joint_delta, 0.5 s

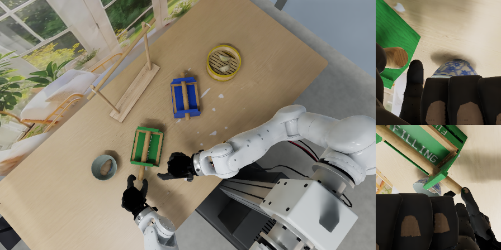R joints -68 -76 25 -111 -90 0 46, 330 133 161, -8 15 -99, -80 -60 -2, 88, tips -46 -104 178, -38 -222 183, 3 -140 115, 13 -136 104, 23 -130 90. L joints 100 -26 -54 -103 8 20 25, 413 278 85, 29 -73 -62, 86 49 -18, 28, tips -28 132 183, -26 182 185, -9 137 114, 2 136 103, 13 133 91. Camera 287 129 1130, 12 -16 -98, -75 -66 1

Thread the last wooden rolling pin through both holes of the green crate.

R500500500500500500500502t500500500i500500500r500500500l500500500 L570544487467475490559503t501501500i501499500
